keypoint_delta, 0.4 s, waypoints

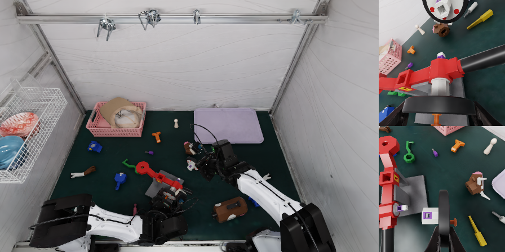R 40 749 424, -58 67 46, 61 -1 79, 12. L -81 815 315, 12 41 90, 76 55 -35, 76. Camera 900, 0 76 65, 100 0 0

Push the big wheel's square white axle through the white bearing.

R469546507489497482469497468 L500500500469477514531523486
